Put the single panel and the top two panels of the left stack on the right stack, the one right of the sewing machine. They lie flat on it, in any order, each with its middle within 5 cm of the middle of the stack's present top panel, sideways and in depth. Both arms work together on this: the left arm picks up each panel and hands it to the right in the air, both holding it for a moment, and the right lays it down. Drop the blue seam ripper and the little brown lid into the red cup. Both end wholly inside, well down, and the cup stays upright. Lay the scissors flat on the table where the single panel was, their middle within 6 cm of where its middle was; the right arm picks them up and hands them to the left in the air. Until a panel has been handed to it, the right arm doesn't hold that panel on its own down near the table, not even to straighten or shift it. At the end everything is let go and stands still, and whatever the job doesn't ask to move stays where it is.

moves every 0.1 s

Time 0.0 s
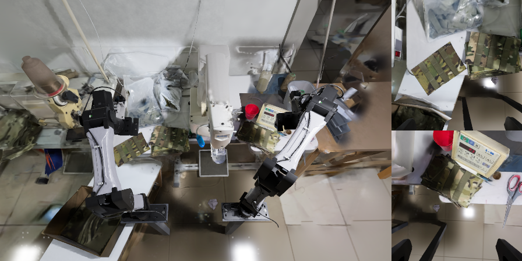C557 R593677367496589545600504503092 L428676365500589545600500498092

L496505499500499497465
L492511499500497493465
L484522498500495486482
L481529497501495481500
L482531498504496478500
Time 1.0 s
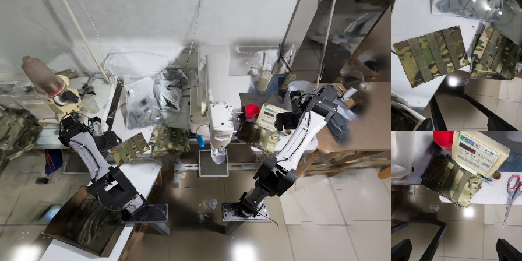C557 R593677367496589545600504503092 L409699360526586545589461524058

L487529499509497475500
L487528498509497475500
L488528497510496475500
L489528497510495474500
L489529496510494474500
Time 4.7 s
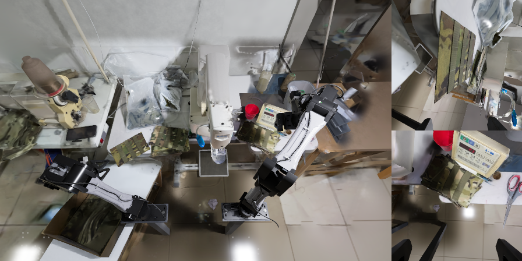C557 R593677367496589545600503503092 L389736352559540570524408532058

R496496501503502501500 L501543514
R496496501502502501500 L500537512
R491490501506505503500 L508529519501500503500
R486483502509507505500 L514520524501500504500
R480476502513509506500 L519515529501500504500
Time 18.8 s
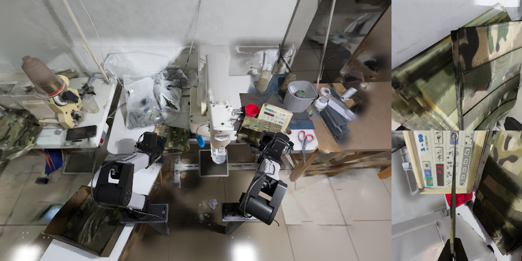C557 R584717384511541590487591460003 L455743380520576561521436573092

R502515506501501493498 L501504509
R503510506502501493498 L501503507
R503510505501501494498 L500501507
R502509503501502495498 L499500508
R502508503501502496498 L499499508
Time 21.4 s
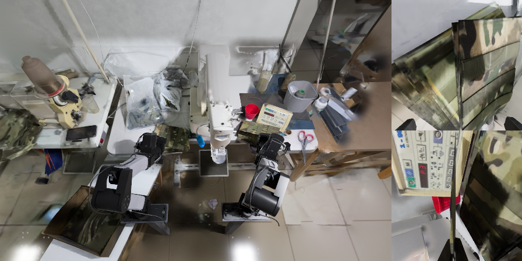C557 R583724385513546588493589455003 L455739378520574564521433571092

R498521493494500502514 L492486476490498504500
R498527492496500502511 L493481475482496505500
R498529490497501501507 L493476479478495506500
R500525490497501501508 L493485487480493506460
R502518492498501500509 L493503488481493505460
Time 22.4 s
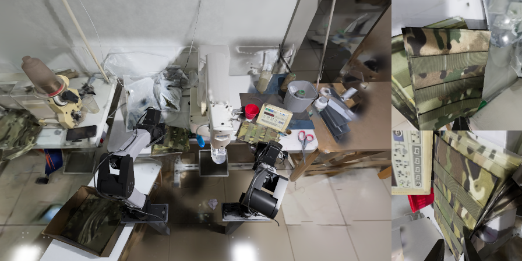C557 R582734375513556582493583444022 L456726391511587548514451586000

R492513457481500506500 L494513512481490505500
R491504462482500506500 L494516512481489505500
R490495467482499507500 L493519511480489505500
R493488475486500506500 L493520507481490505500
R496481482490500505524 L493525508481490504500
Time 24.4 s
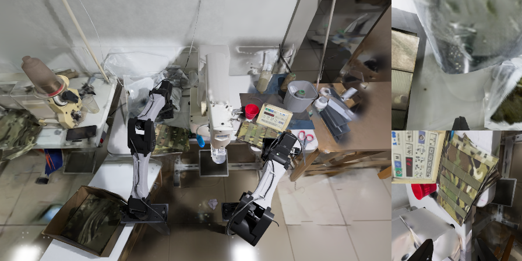C557 R581712364509571570495570429046 L461734426503596528493473596000

R492489492499498505500 L487518480487496505500
R492491493499498505500 L486518477487497505500
R492492493499499505500 L487517478488497505500
R493492493500499505500 L487517478488497505500
R493493494500499505500 L487517478488497505500
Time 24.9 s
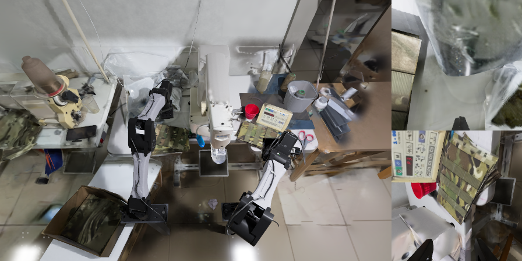C557 R581711363508572569495570429046 L460735425502597525492475596000

R493492494500499505500 L488516480489498504500
R493493494500499504500 L492512483491499503500
R494496495499499503500 L495506488494499502500
R496500496 L498503491496500501500
R498502497 L500502495
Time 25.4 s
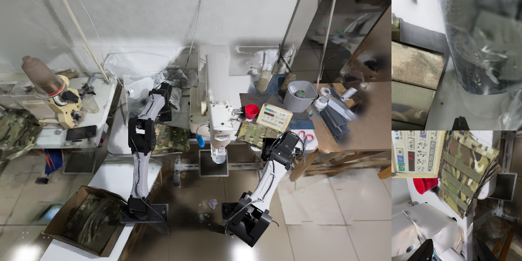C557 R579709362505572570493570429046 L458738421498598517491482598000

R499502499 L501502498
L501501499
hold
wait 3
L502511499
L504520497
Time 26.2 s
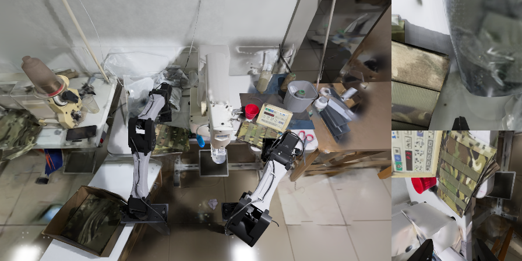C557 R579709362505572569493569428046 L457740419497599515491485598000

L504524498
L504518504503500499500
L503507510506500499500
R502500500 L503502510506500499500
R502500500 L496500505505500499500
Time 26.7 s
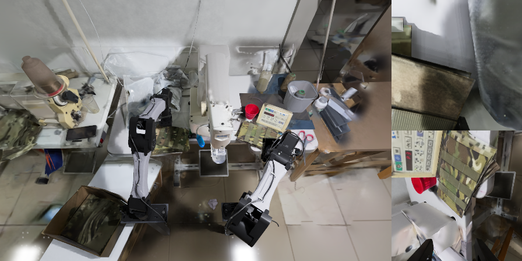C557 R579709362505572569493569428046 L457747417497599512491488599000

L488498502505500499500
L480495498505500499500
L472493496505500499500
L464493493504501499500
L463493492503502500500
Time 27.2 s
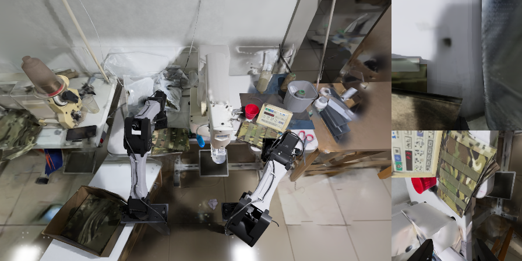C557 R579709362505572569493569428046 L449748415498599514488486598000

L500500500500500500500
L500500500
L504499501
L501499502
L500494502501499500500
L500488503501498500500
L499488503
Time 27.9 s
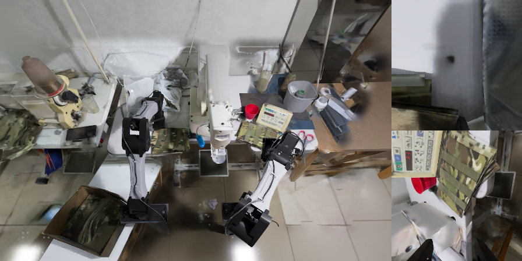C557 R579709362505572569493569428046 L447747414498599513487486598000

L498489503
L495491501
L493492500
L490492498
L487492496
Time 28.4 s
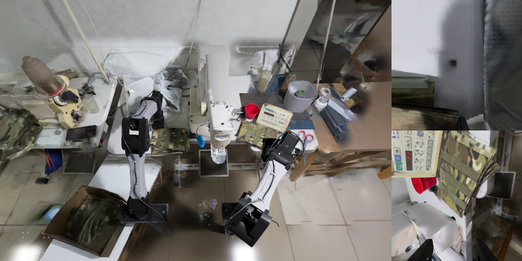C557 R579709362505572569493569428046 L446747414498599512486488598000

L487491494
L487489494504501500500
L487489493504501500500
L487489492504501500500
L488489493504502500500
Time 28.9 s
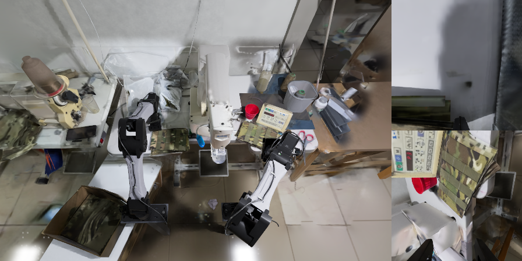C557 R579709362505572569493569428046 L442748410498599512484488598000

L489489493504502501500
L490489494504503501500
L491489494504502501500
L493489496504502500500
L494489498503502500500
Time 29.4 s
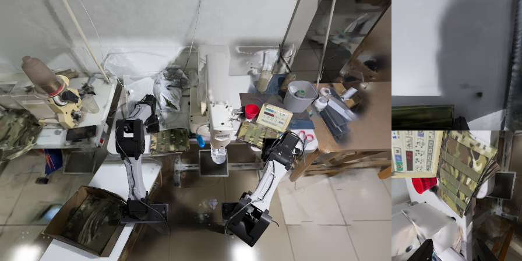C557 R579709362505572569493569428046 L440748408498599512484488598000

L496473501503502500500
L497456503503502500500
L498448498504503500500
L499443495506504500500
L500448479508506500540
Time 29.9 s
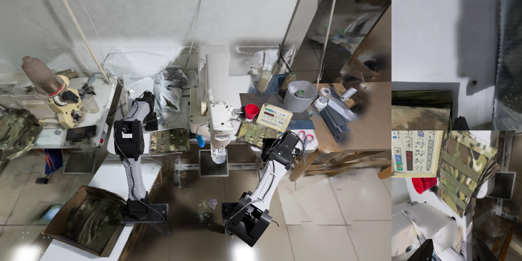C557 R579709362505572569493569428046 L439740406498599512485488598008

L500450469511508500540
L501456463512510500540
L502464467516511500540
L503472472519513500540
L504477472521514499525
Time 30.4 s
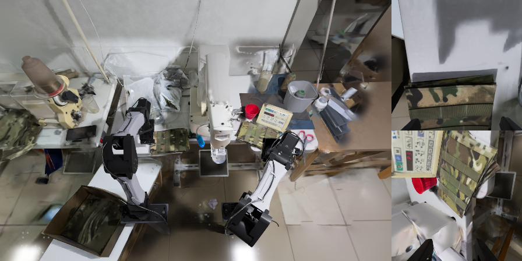C557 R579709362505572569493569428046 L438731386498599517494483598086

L504478489519511499509
L505479492522512498500
L507483489524513498500
L508487479523514498500
L508487480526515498500
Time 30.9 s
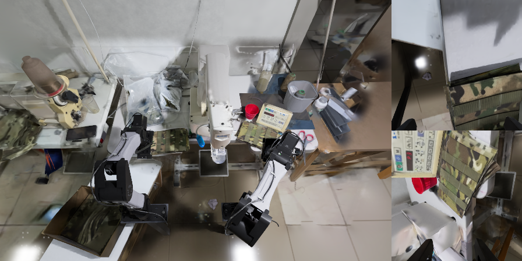C557 R579709362505572569493569428046 L438731371501596529505471596092

L509489485529517498500
L508490493526515498500
L510492499527516499500
L510493506529516499500
L510494506527515500500
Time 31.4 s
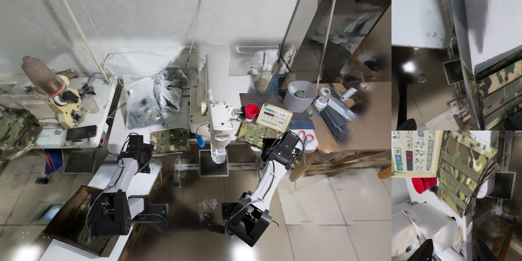C557 R579709362505572569493569428046 L439737359506589545516454587092

L509492512526514500500
L509489520526514500500
L508491521526513500500
L508488520524512500500
L508483522523511500500
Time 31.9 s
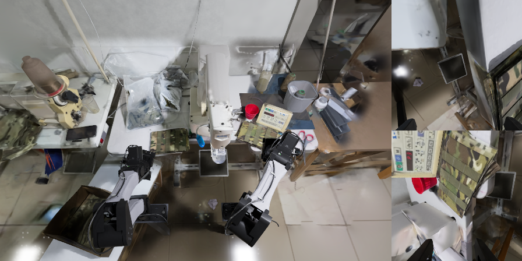C557 R579709362505572569493569428046 L440743357512583555524444580092

L508480524523510500500
L507482524522509501500
L507484522522509501500
L506484522521508501500
L505481522519507500500
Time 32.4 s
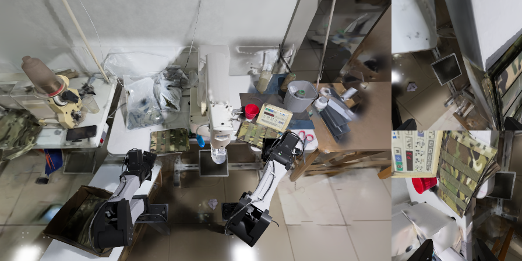C557 R579709362505572569493569428046 L441745358514577562527437573092

L505479521517507500500
L505478519515506500500
L505480517514506500500
L505482515512505500500
L505482514512505500500
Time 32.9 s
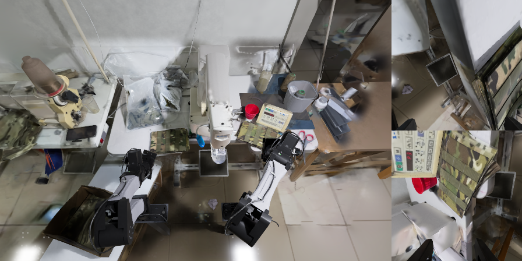C557 R579709362505572569493569428046 L442744361516574565528433569092

L504484513511504501500
L503486511509503501500
L501488509507502501500
L501491506505501500500
L501495503
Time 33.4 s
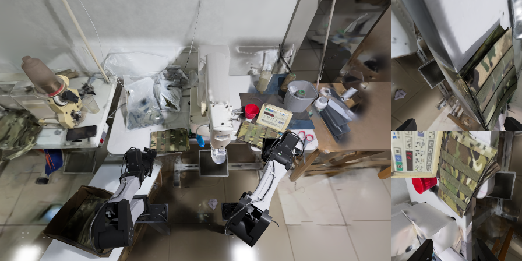C557 R579709362505572569493569428046 L443741363518569570531428562092

L500498501
hold
L500502499
L500502499
L500502499
L500502499
hold
L504504505496501500500
L509506511493503499500
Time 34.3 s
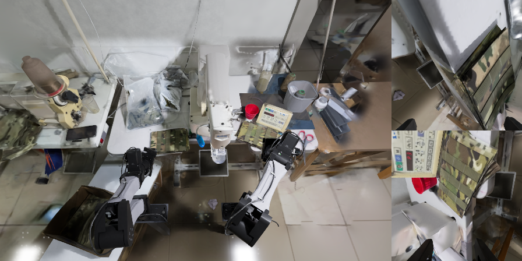C557 R579709362505572569493569428046 L443741363519569570531429563092

L511506517492504499500
L511499524494503499500
L509493526498502499500
L507492524499501499500
L505495519499501499500
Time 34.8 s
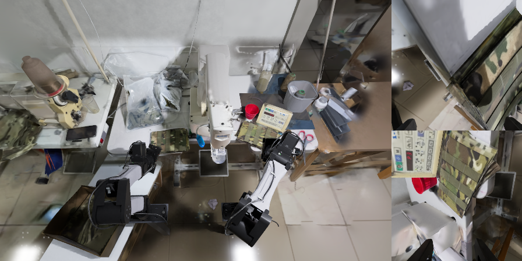C557 R579709362505572569493569428046 L447745368523576561535435568092

L505496516498500499500
L505496515
L505495516499500499500
L504496516499500499500
L503496516
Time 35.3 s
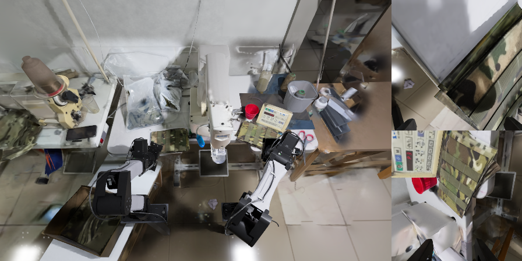C557 R579709362505572569493569428046 L449746371524577558536437569092

L503495513
L502495510
L502494509
L502494509
L501494509
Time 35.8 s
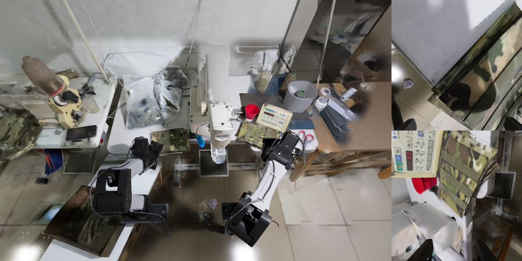C557 R579709362505572569493569428046 L449745372525577558536437569092

L501496508
L500499504
hold
hold
hold
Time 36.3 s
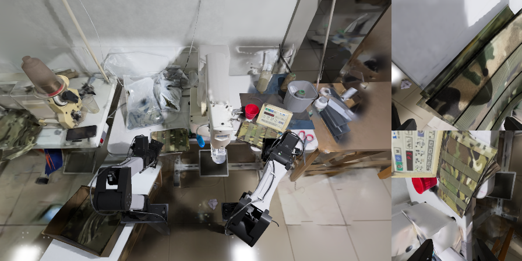C557 R579709362505572569493569428046 L449744374525577559535436569092

hold
L501510502495501501500
L503520504490502501500
L500524499489500500500
L495524490489499500500
L489516481493496500500
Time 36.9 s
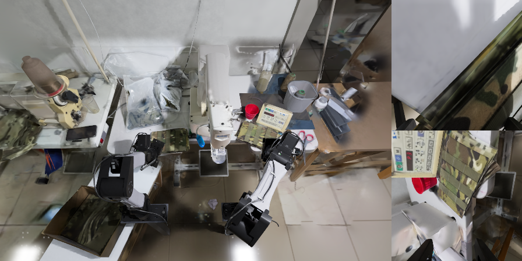C557 R579709362505572569493569428046 L450750376525581552535442573092

L484512477495494500500
L481512471495493500500
L479513465495492500500
L480513463494491500500
L481513464494491500500
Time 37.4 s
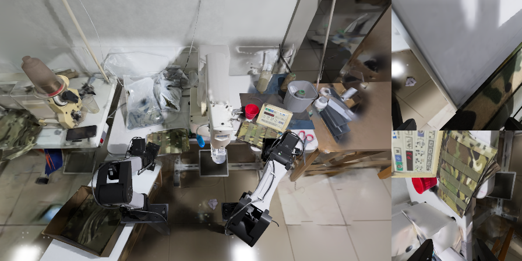C557 R579709362505572569493569428046 L444750371522581555529441575092

L482514464494491500500
L482515463494491501500
L488515468494493500500
L493514473493496500500
L496501480500497502500
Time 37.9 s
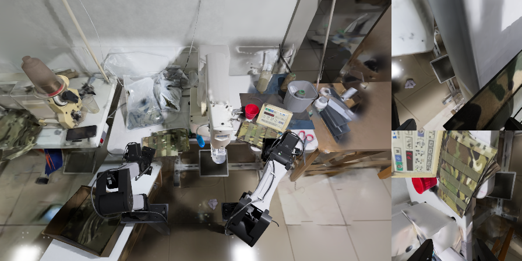C557 R579709362505572569493569428046 L440750366518580557523440576092

L496487483507498503500
L492482480511495504500
L488483481513494504500
L484497479508500500500
L483507481504507496500
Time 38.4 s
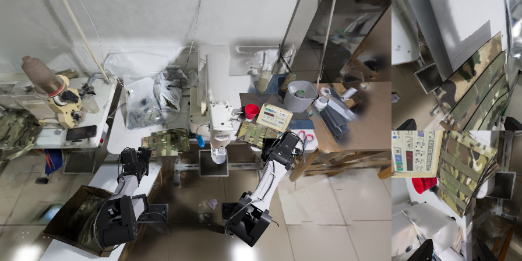C557 R579709362505572569493569428046 L434741364512568573521427565092

L488510485503516494500
L498507487505525493500
L503499492510529493500
L503490498514531493500
L503486499516531493500
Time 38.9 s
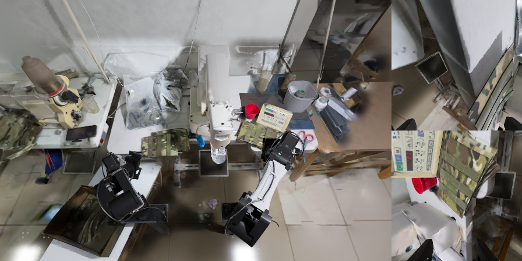C557 R579709362505572569493569428046 L426744362531564570525423559092

L505488495515531492500
L507490491514528491466
L510491489512525490466
L513491487511522490482
L514490486509519489500
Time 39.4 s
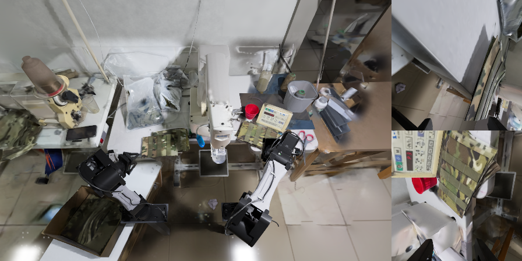C557 R579709362505572569493569428046 L421743363553554565536416540058

L513489486508517488500
L511489486507516488500
L512488487506512488500
L515488487504508489500
L518487487502504489500
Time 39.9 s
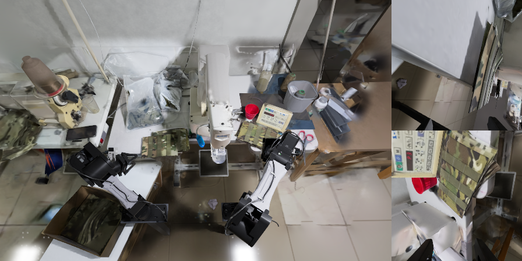C557 R579709362505572569493569428046 L420743362566548558540413528058

L516488489501501489500
L513489492501499490500
L511490493500499490500
L511492493499499490500
L510494494498499492500
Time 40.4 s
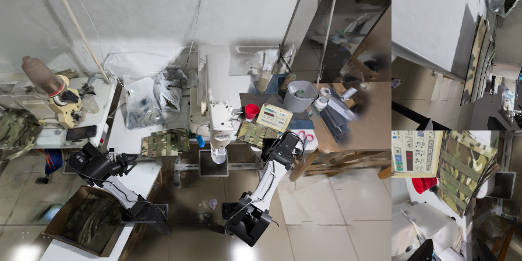C557 R579709362505572569493569428046 L422741361568544559535410525058

L508496495498499494500
L505498496498499496500
L504500496498499498500
L503501497
L502501498
